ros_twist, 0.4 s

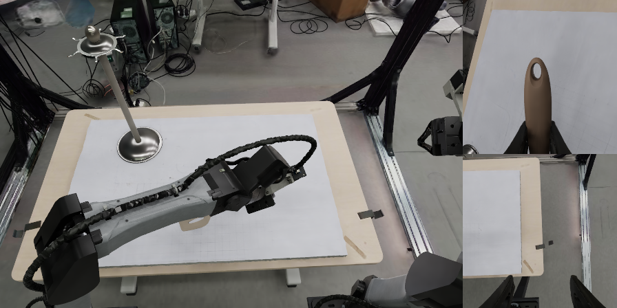R 259 -432 346, 50 -2 -87, -3 -100 0, 59. L 275 -109 163, 48 -37 -80, -87 -29 -39, 22. Camera -63 -16 810, 56 -3 -83, -5 -100 0

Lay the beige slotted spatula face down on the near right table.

right_twist: {linear: {x: 0.000, y: 0.000, z: 0.000}, angular: {x: 0.00, y: 0.00, z: 0.00}}
right_gripper: {position: 0.060}
left_twist: {linear: {x: -0.047, y: -0.085, z: -0.087}, angular: {x: 0.23, y: 0.29, z: -0.29}}
left_gripper: {position: 0.000}
